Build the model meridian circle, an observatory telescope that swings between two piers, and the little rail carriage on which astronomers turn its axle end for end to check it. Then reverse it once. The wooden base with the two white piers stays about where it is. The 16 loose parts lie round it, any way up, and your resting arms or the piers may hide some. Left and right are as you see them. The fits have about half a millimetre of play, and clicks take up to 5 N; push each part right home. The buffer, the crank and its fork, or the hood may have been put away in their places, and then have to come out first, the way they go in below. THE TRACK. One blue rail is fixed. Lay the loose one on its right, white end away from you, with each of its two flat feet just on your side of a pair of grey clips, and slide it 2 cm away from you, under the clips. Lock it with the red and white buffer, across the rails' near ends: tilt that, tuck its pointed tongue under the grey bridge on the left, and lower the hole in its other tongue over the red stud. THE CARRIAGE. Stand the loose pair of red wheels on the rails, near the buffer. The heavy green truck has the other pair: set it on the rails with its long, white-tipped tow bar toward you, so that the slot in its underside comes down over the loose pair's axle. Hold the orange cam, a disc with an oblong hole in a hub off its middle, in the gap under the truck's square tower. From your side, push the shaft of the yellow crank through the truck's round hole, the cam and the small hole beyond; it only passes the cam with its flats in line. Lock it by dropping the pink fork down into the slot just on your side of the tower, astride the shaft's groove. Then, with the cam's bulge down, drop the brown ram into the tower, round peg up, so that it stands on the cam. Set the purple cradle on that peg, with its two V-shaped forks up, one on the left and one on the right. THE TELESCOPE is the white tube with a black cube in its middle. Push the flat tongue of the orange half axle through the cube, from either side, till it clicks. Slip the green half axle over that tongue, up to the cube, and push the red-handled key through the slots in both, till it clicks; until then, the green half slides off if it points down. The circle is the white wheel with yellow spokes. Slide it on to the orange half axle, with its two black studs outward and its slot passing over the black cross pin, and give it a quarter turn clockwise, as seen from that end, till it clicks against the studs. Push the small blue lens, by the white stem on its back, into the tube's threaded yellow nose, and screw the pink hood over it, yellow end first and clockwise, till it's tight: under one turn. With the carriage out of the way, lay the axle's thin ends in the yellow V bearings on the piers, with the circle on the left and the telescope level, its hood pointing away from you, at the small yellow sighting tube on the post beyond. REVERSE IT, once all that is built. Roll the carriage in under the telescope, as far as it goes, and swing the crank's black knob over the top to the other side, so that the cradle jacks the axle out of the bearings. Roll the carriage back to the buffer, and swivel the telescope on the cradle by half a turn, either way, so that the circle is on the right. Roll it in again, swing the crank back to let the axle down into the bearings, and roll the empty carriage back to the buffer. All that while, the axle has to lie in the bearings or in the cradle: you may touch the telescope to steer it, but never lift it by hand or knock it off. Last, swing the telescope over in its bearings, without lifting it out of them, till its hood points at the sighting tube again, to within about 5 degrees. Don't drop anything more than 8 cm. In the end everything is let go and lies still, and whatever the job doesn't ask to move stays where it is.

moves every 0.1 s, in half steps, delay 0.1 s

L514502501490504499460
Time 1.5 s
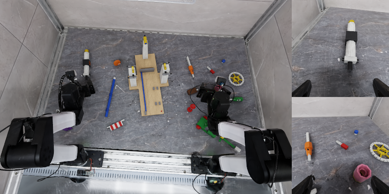C570 R583686332522539590598494479094 L415691342482549585598501520095

L528504500480506497460
L546500501468512498460
L554492500462514497480
L556500492452514497490
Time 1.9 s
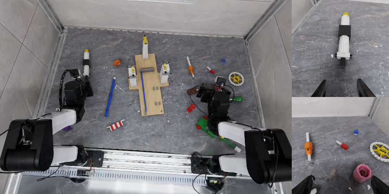C570 R583686332522539590598494479094 L421692342487558581599501515041

L557514482444514498500
L558524472440514498500
L558530468438514498500
L555534458434514499500
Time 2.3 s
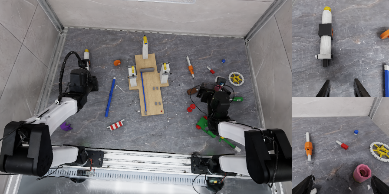C570 R583686332522539590598494479094 L431689345494573568600502506036

L553532452434514499500
L553524448434514499500
L552518446436514500500
L552518446436512500500
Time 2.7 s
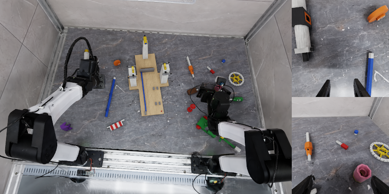C570 R583686332522539590598494479094 L441691343500589546600502496036

L546516445440512500500
L532516448448508502500
L523514450454506501500
L519512455460506503500
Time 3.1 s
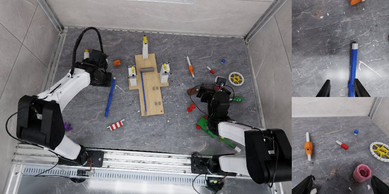C570 R583686332522539590598494479094 L449693340503597525599499489036

L517508461464506503500
L518506465468506502500
L512506467474504502500
L510506469474504502500
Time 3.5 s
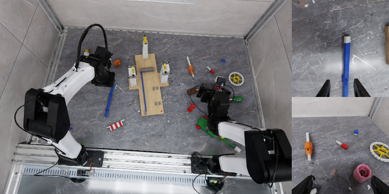C570 R583686332522539590598494479094 L452693338504599513599498486036

L510506469474504502500
L512504473474504502500
L508504473478504504500
L502504474482502503500
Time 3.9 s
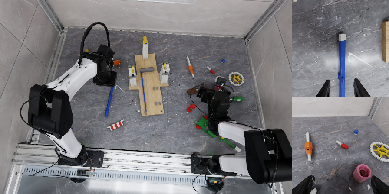C570 R583686332522539590598494479094 L454694337504600506599497485036

L498504474486502503500
L496504478488502503500
L497504480488502503500
L497504480488500503500
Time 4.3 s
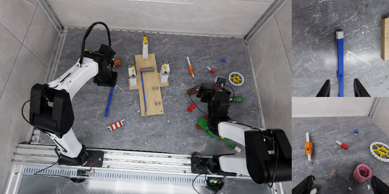C570 R583686332522539590598494479094 L455694336504600503599496485036

L497504484490500503500
L499504488494500502500
L500502494
hold
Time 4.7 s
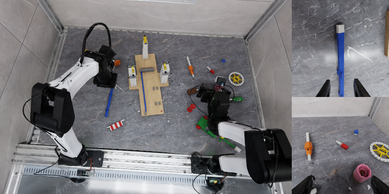C570 R583686332522539590598494479094 L455694334503600499599497485036

hold
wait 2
L498518502
L498534502500500502500
L498536502
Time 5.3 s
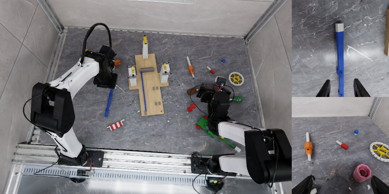C570 R583686332522539590598494479094 L455695334503600499599497484036

L498542496
L496538496
L496536496500498502500
L498534498
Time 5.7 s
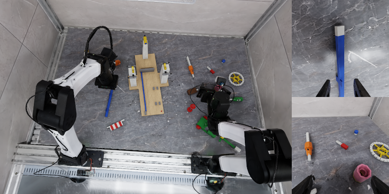C570 R583686332522539590598494479094 L455699334503600498599497484036

L496528498
L496526496
L496526494
L496528494
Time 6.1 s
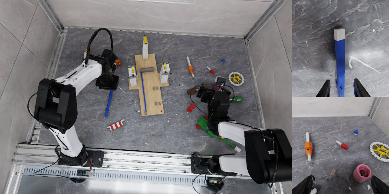C570 R583686332522539590598494479094 L455702335503600498599497485036

L496526494
L496524494
L496518494
L495514492
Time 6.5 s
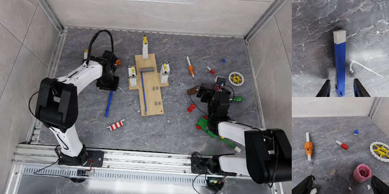C570 R583686332522539590598494479094 L455704335503600499599497485036

L495514492
L495512492
L495512490498500504464
L495510492498500504464
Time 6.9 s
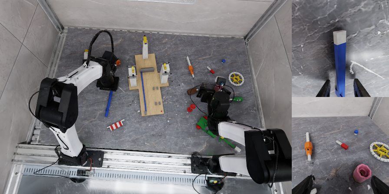C570 R583686332522539590598494479094 L455705334503600499599497485025

L496506496500500504486
L496506498500500502490
L496506498500500502490
L496506498500500502490
L496506498
L496506498
L496506498
L496506498
L496506498
L496506498
L496506498
L496506498
L496506498
L496506498
L496506498
L496506498
L496506498
R477486514498492506460 L498486500
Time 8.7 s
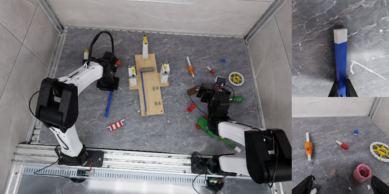C570 R583686332522539590598494479094 L455705334502600498599497485012

R456474529497484512460 L502466500500500498490
R427448543493474521460 L510440495503498492490
R405424551494466526465 L520412495509496485490
R404428535492466527475 L529386490514494477490
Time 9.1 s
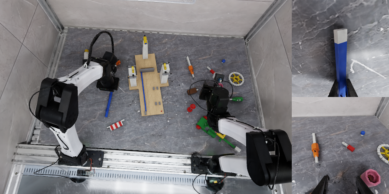C570 R578683337514542590599498485036 L455705333502600498599498485012

R411452518488468525492 L537370487522492470490
R418474504482470523500 L541368483522492466490
R442486498485478517500 L533406484514494473490
R430464499485476521500 L541414481512494467490
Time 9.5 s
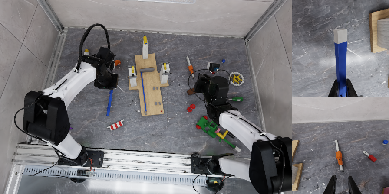C570 R566675341496546589600508500021 L458689332512599508599489488012

R416446500486472525500 L553410480513494459490
R396424497486466531500 L567396487518496449490
R389416488484462533500 L580382500526496442490
R394422469478462534500 L587382512528498440490
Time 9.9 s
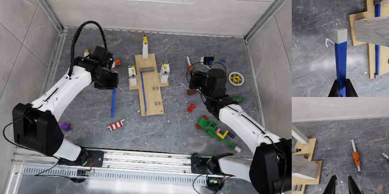C570 R554669343480551584598519512021 L464679329526596513596475491012

R395426457474462534500 L589386512528500438490
R398426445472462534500 L589382512526504436490
R399422437470462532500 L587374512527506434490
R407420426470462532500 L587366512529510434490
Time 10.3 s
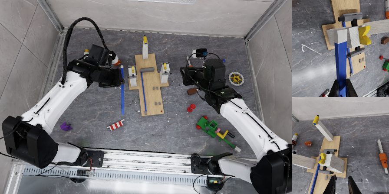C570 R539658340458554573590535526020 L475668330548585522588453490012

R410416418468464530500 L587362508529514434490
R417420406466464530500 L586358502529518434490
R421422397466464530500 L584352496529522434490
R433432396466466528500 L577350489529526434490
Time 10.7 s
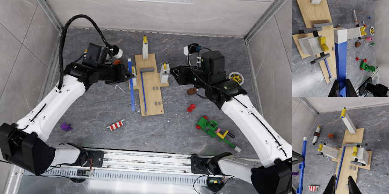C570 R526648332440556557579550534020 L485656331568569526573434485012

R443440398468468524500 L573348485532528436490
R462456422475476520500 L553370484528524448490
R471460432481480515500 L555382486531528450490
R478462439483484515500 L555390488531530450490
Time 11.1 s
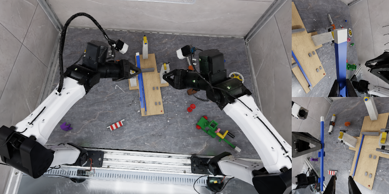C570 R518642321429557541570562535020 L494645331583550524555420476012

R480460449489486513500 L547402489529528456490
R485460461495490510500 L544422497527528460490
R490462473499492508500 L540444503524526466490
R492466478501494508500 L538460505522524470490
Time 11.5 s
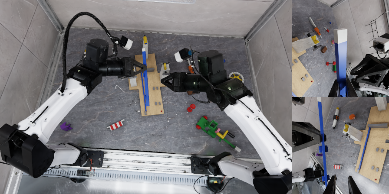C570 R516641317426557534567567533020 L500639331592535519539414467012

R493468480503494508500 L534462502522522472490
R493470480503494508500 L528452498524520474490
R493470480503494508500 L524448496524520476490
R495472484502494506500 L522452496525520478490
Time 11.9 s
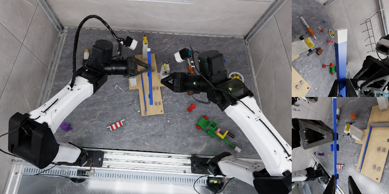C570 R516640316425556534566567534020 L504641332595528514531412464012

R497480490 L520458495523520478490
R498492496 L520462493523518478490
L513460491521516483490
R500504500 L511454489521514484490
